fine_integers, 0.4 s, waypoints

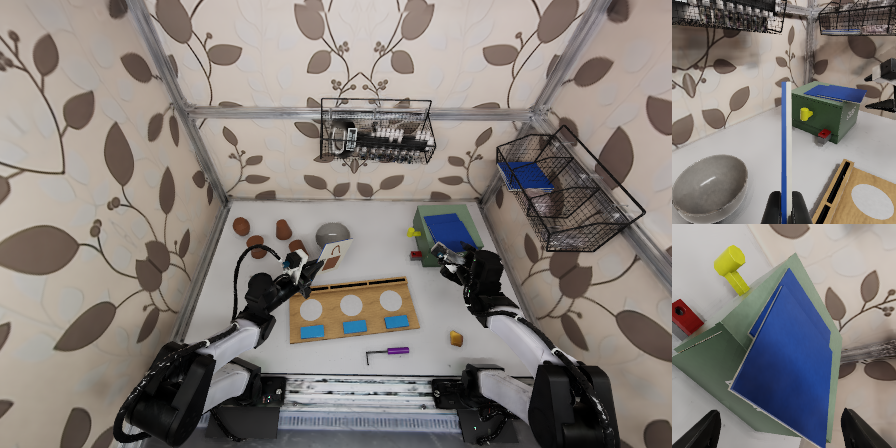R 359 -306 166, 91 -1 -41, 34 -54 77, 74. L 288 114 216, 67 -75 1, -75 -67 0, 5. Camera -124 55 898, 63 1 -77, 1 -100 -1
35918,-30595,16564,19954,10853,12803,7359,28836,11406,21613,17167,-7653,17244,482

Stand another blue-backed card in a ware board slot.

35219,-33003,16043,13722,14560,15029,7228,28829,11409,21623,17168,-7654,17242,0
